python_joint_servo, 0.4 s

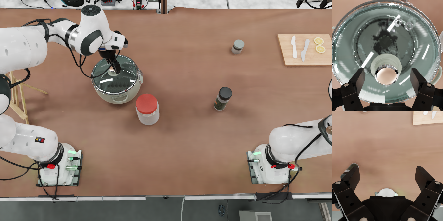R joints 0 -8 -6 -95 0 87 -1, 503 -571 489, 0 1 -100, -7 -100 -1, 88. L joints -10 -4 -23 -135 -5 130 22, 410 256 202, -3 -2 -100, -79 -61 3, 76. Camera -223 -5 1148, 39 0 -92, 0 -100 0
right.servo_j([0.003, -0.137, -0.099, -1.651, 0.001, 1.519, -0.024])
right.gripper.move(0.088)
left.servo_j([-0.181, -0.078, -0.405, -2.352, -0.081, 2.275, 0.390])
left.gripper.move(0.076)

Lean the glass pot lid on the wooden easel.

left.servo_j([-0.181, -0.088, -0.412, -2.381, -0.045, 2.301, 0.361])
